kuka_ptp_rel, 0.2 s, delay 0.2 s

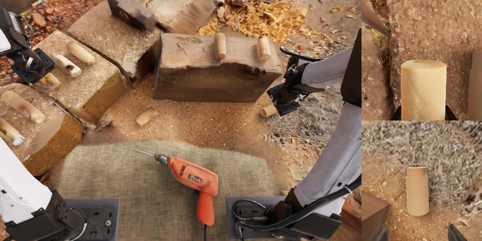R joints -17 138 71 -12 11 52, 388 -402 91, 13 -23 -96, -94 -35 -5, 62. L joints 21 134 91 -28 -11 -27, 458 462 195, 24 30 -92, 77 -64 -1, 41. Camera 64 -5 768, 36 -2 -93, -1 -100 2

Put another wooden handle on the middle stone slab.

R: PTP_REL {A1 -0.03, A2 -0.02, A3 -0.29, A4 -0.01, A5 -0.15, A6 -0.13}
L: PTP_REL {A1 0.04, A2 0.05, A3 0.02, A4 0.07, A5 0.02, A6 0.04}
L: GRIP(24.5)
